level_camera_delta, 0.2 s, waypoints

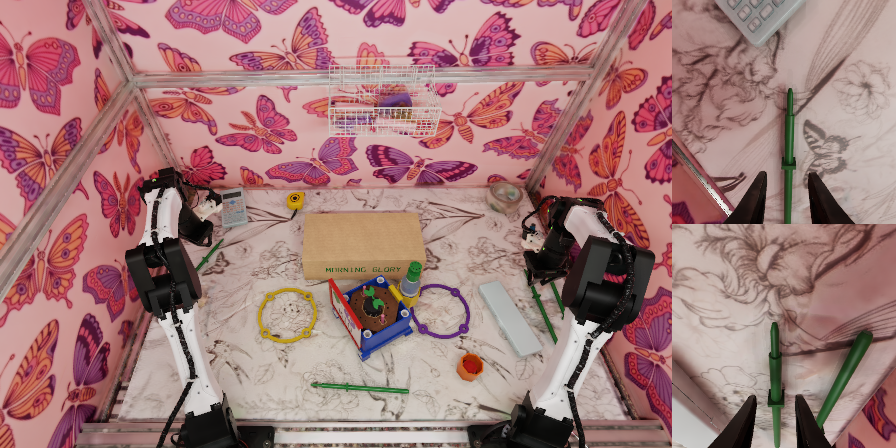R 515 843 492, 1 99 -13, 100 0 5, 30. L -380 811 611, 7 98 16, 89 1 -46, 31. Camera 880, -1 77 64, 100 1 0

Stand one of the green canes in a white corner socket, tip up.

R500522498501500500499 L500500500500500500499
